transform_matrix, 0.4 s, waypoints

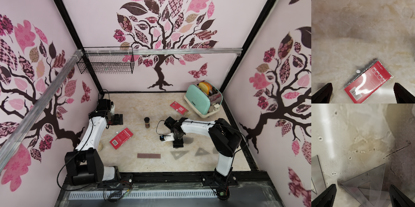R 234 -81 22, 1 0 -100, 100 4 1, 79. L 327 337 164, 45 3 -89, 8 -100 0, 92. Camera -129 64 881, 64 -1 -76, -2 -100 -1
right matrix: -0.043 0.999 0.011 0.234 0.999 0.043 0.005 -0.081 0.004 0.012 -1.000 0.022; gripper: 0.079
left matrix: 0.888 0.079 0.453 0.327 0.072 -0.997 0.034 0.337 0.455 0.003 -0.891 0.164; gripper: 0.092

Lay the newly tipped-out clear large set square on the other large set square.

right matrix: -0.039 0.999 -0.001 0.231 0.999 0.039 -0.010 -0.082 -0.010 -0.002 -1.000 0.007
left matrix: 0.887 0.079 0.455 0.327 0.071 -0.997 0.034 0.337 0.456 0.003 -0.890 0.164
